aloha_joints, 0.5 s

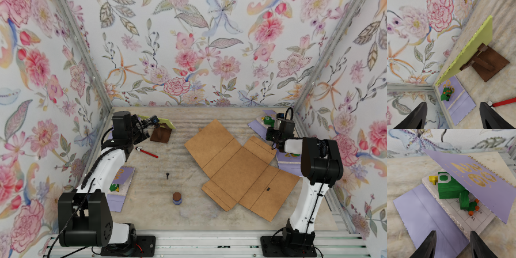R joints -7 121 67 20 -1 -1, 545 -371 48, 82 -9 -56, -11 -99 0, 40. L joints 1 80 58 -9 6 60, 430 291 222, 86 -9 -51, -48 -49 -73, 64. Camera -136 65 878, 64 -1 -77, 0 -100 1
[0.016, 1.397, 1.018, -0.161, 0.100, 1.055, 0.69, -0.128, 2.111, 1.171, 0.347, -0.016, -0.012, 0.43]

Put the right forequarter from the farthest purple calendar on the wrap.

[-0.043, 1.651, 1.543, -0.756, 0.100, 1.402, 0.65, -0.133, 2.117, 1.188, 0.342, -0.027, -0.022, 0.43]
